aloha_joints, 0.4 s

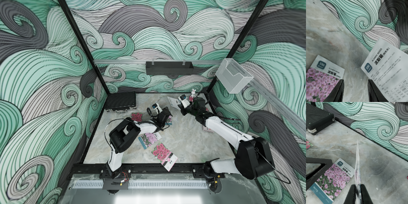R joints 14 85 55 -1 -15 -18, 412 -152 199, 74 45 -50, 59 -80 15, 6. L joints -48 115 67 25 -30 -66, 421 -45 134, 90 -26 -34, 10 -64 76, 37. Camera -54 60 795, 64 0 -77, 0 -100 0
[-0.843, 2.002, 1.162, 0.438, -0.525, -1.154, 0.40, 0.243, 1.480, 0.957, -0.021, -0.258, -0.311, 0.06]

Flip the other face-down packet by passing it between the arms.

[-0.672, 1.892, 1.198, -0.081, -0.212, -0.708, 0.42, 0.363, 1.510, 0.731, 0.339, 0.184, -0.986, 0.00]
